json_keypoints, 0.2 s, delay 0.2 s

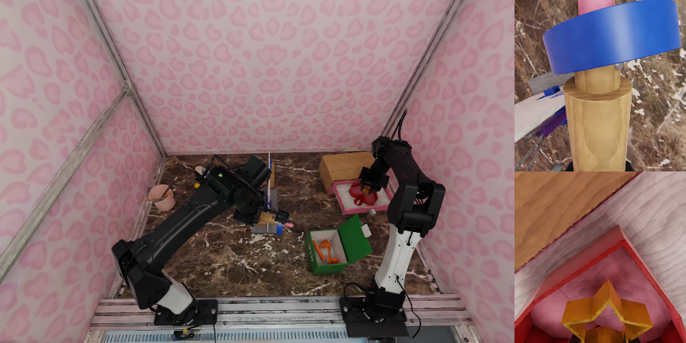R 411 -388 107, 0 1 -100, -53 -85 0, 27. L 226 65 255, 20 -27 -94, -88 38 -30, 27. Camera -114 59 873, 64 1 -77, -1 -100 -2
{"right": {"points": [411.2, -388.7, 227.4, 423.2, -367.8, 107.5, 398.3, -408.1, 107.3]}, "left": {"points": [201.9, 96.8, 367.7, 205.7, 73.5, 247.7, 247.0, 55.7, 261.8]}}

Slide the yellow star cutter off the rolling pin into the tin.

{"right": {"points": [411.3, -389.2, 217.8, 421.7, -373.5, 97.9, 402.3, -404.8, 97.7]}, "left": {"points": [202.0, 96.9, 367.7, 210.4, 71.7, 249.3, 242.6, 57.8, 260.2]}}
